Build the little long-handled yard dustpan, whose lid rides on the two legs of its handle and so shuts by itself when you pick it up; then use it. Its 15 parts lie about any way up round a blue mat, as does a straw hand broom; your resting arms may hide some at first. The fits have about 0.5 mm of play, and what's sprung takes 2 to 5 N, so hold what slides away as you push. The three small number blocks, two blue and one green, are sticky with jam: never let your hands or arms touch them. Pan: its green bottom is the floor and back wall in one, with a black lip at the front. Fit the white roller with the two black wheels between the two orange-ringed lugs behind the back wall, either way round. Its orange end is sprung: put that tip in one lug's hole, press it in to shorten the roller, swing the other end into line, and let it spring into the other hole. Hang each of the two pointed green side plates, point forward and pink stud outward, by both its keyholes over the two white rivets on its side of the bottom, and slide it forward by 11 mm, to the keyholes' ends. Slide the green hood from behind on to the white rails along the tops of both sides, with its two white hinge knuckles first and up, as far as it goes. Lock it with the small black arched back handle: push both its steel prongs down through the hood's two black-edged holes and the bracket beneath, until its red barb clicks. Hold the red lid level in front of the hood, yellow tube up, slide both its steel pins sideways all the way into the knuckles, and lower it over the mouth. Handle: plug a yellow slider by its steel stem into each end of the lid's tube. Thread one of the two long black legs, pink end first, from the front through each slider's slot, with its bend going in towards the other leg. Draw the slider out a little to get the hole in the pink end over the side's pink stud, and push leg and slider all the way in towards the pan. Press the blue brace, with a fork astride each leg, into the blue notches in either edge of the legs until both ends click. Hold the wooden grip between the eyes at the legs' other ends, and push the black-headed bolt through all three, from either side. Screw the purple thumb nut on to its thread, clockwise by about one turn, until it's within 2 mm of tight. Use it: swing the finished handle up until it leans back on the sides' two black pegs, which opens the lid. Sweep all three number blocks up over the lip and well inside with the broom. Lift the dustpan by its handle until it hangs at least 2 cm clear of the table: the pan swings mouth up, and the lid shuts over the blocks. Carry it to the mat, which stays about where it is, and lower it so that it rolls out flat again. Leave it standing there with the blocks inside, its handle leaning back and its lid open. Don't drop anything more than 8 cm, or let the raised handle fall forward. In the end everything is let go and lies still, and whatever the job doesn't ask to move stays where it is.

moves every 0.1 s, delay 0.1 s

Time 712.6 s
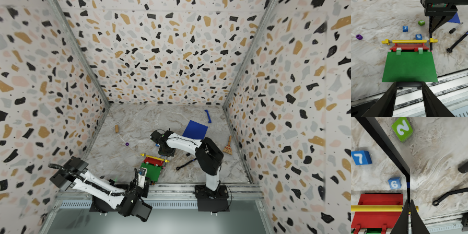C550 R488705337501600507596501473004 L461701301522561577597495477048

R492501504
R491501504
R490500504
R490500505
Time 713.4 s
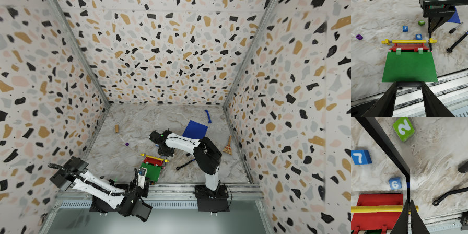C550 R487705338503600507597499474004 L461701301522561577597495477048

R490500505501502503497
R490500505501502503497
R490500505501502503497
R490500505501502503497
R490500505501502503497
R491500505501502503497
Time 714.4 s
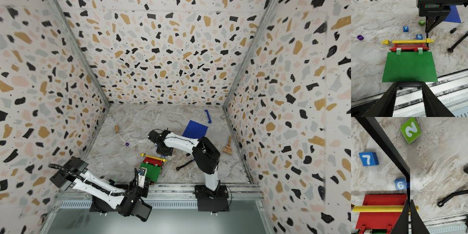C550 R484705339501600508596502473004 L461701302521561577597496477048

L502500499
L502500499
L502500499
L502500499
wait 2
R501500500500500500529 L501500500
R500500500500500500529 L500500500
R501500501501500499520
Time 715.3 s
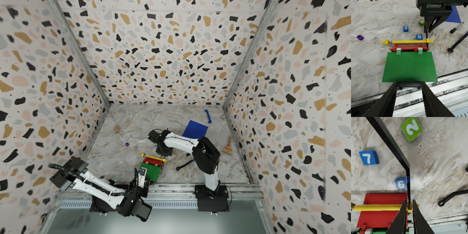C550 R484705338500600507596502473012 L461701302521561577597495477048

R505501501
R507502500501500497500
R508503501501500497500
R508503501501500497500
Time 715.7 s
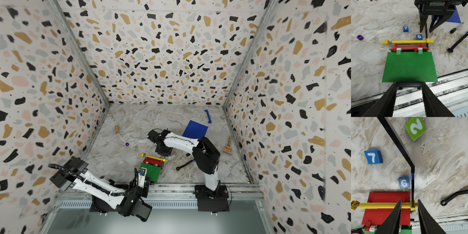C550 R482704339497600507596505473032 L461701301521561577597495477048

R508503501501499496500
R509503500501500496500
R509503500501500496500
R509503500501499496500
R509503501501499496500
R510503501501499496500
R509503501501499496500
R509503500501499496500
R513501501501499494500
R517499501502499492500
R517492500502499492500
R516485500502499493500
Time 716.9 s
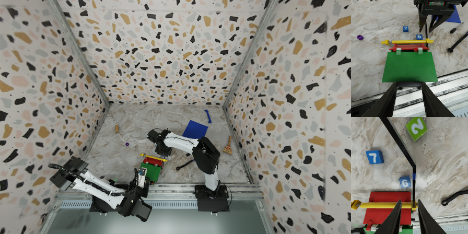C550 R482704339497600507596505472032 L461701301521561577597495477048

R515480500502499493500
R515476500502499493500
R516475499502499493500
R517474498502499493500
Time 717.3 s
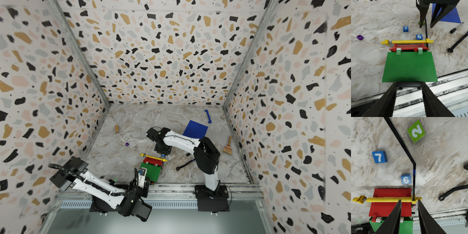C550 R481699339497600507596505473032 L461701301521561577597495477048

R523479500502504495510
R528482503502509498510
R532484507502514501505
R535486508501517503500
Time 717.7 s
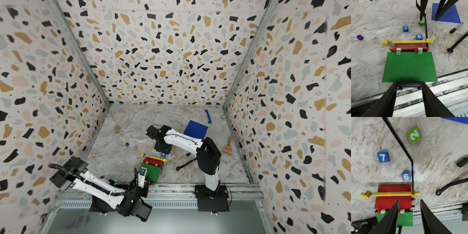C550 R482693339496600508595506469041 L461701301521561577597495477048

R537488509500520504500
R536490507499522505500
R535490507499523507500
R534490506499524508500
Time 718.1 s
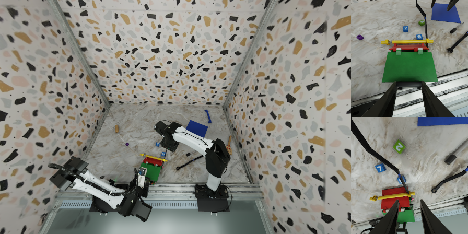C550 R492688343491599508586512450041 L461701301521561577597495477048

R535491505500524508500
R534492505500524508500
R538497503500525506500
R541501502499525505500
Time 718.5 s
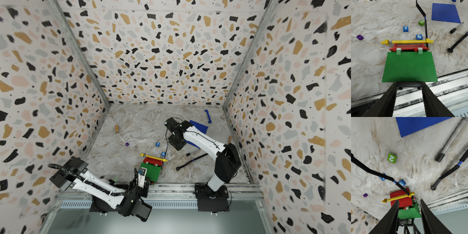C550 R502684347483598510569519431041 L461701301521561577597495477048

R545509497499523501500
R547515494499521498500
R543517492499517496500
R542521490499513492500
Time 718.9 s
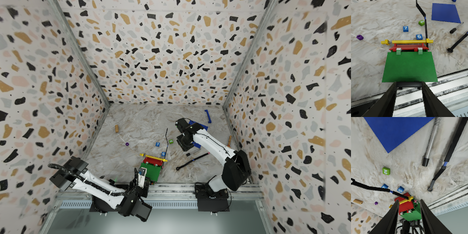C550 R515686347482598512550520416041 L461701301521561577597495477048

R543523489499509488500
R545526487498507485500
R538520490499505486500
R536517490500504486500
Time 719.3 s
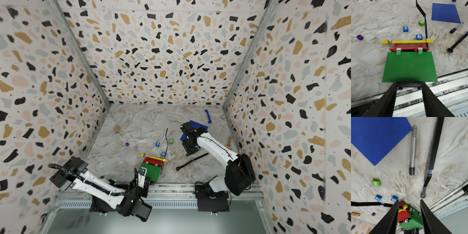C550 R524693343489599510543514411041 L461701301521561577597495477048

R534515490500502487500
R535515489500502487500
R533514489499502487500
R528511491500501488500
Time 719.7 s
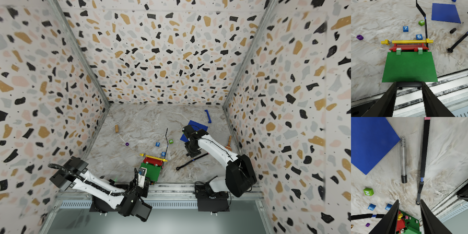C550 R529696341495600509541510410041 L461701301521561577597495477048

R526510492500501489500
R526509491499501490500
R526508491499501490500
R525508491499500490500
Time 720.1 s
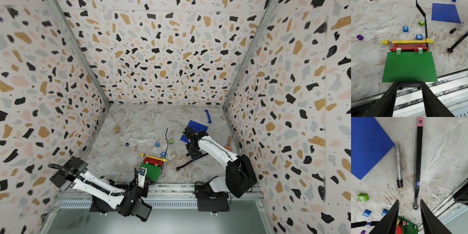C550 R533699340500600507541507409041 L461701301521561577597495477048

R525508490499500490500
R525508490499500490500
R523507491499500491500
R521505493500499492500
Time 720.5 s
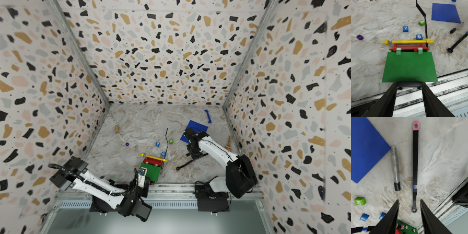C550 R535700339503600507540505409041 L461701301521561577597495477048

R519504493500499492500
R518504493500499492500
R518504494499499492500
R518504493499499493500
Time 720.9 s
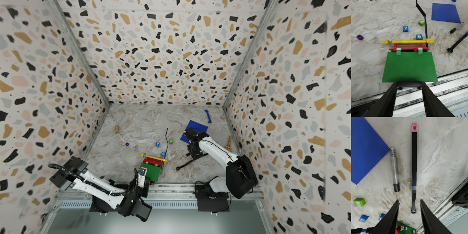C550 R536700339503600507540505408041 L461701301521561577597495477048

R518504493499499493500
R517504493499499493500
R517504493499499493500
R517504493499499493500
R517504493499499493500
R517504493499499493500
R517504493499499493500
R515504494499499493500
R511502495499499495500
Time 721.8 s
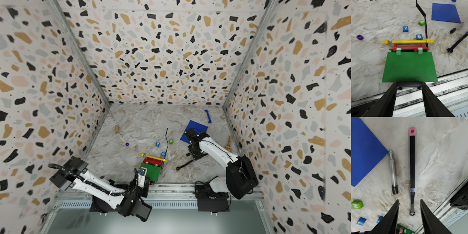C550 R538701338506600507540504409041 L461701301521561577597495477048

R507501497499499497500
R505501497
R504501497
R503501497
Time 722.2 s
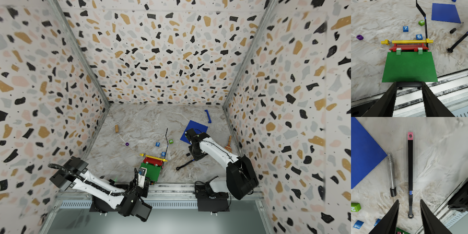C550 R539701338508599507541503409041 L461701301521561577597495477048

R503500497
R503500497
R503500497
R503500497
R503501497
R503501497
R502501498
R502500499
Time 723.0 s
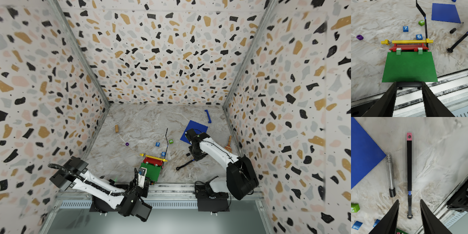C550 R539702337509599507541503409041 L461701301521561577597495477048

R501500499
hold
R502506500
R502513500
R503518501
R501520504
R499514506
R499514507
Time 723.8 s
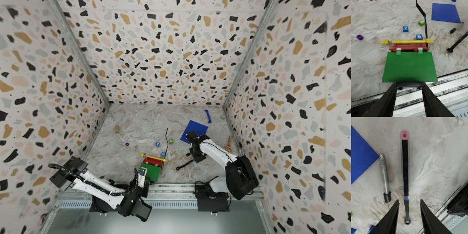C550 R541705336510599505541501409041 L461701301521561577597495477048

R499513506
R500515505
R499512504
R499511505
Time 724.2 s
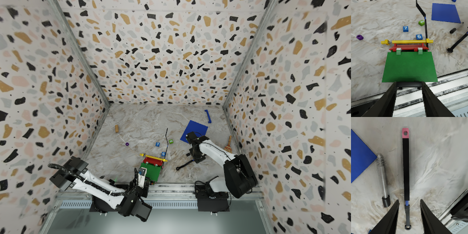C550 R541709337510599506541501409041 L461701301521561577597495477048

R499510505501500500500
R500512504
R501513504
R500511504
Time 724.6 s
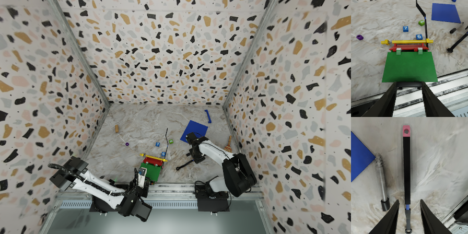C550 R541711337509599507542502409041 L461701301521561577597495477048

R499507504
R499505503
R499504502
R500504502
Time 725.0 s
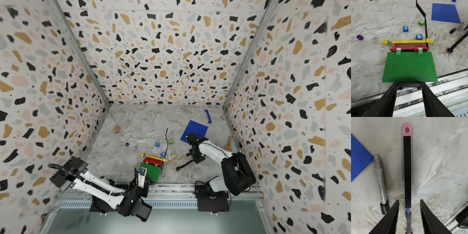C550 R542713337509599507541502409041 L461701301521561577597495477048

R500504502
R500504501
R500504502
R500504501
R500504501
R500504501
R500504501
R500504501
R500503501
R500502501
hold
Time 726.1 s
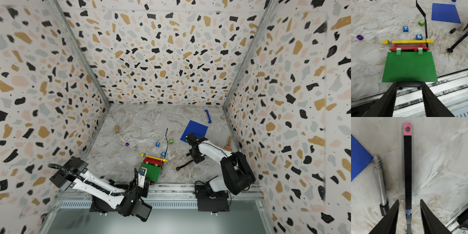C550 R541713338510599507542502409041 L461701301521561577597495477048

hold
hold
R500501500500501499460
R500500500500501499460
R500500500500501500482
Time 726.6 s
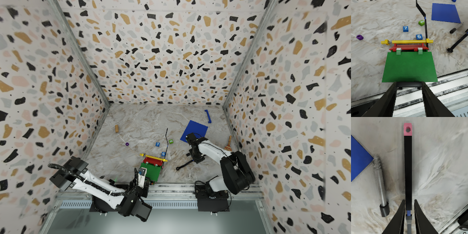C550 R542714338510599507541502409015 L461701301521561577597495477048

R500500500500500500489
R499500500500500500489
R499500500500501500489
R500493500
R500486499
R500480499
R499473501
